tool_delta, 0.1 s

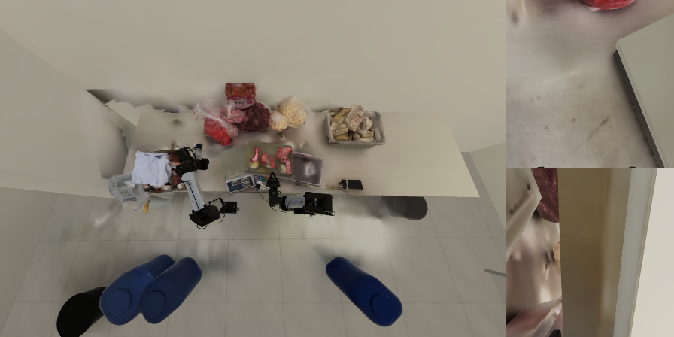R 98 913 234, -3 3 100, 23 -97 3, 33. L -336 855 309, 7 87 48, 99 -1 -13, 50. Camera 1085, -3 96 29, 100 3 0

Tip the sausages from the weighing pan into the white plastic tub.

R474490498500492487467 L500500500500500500501
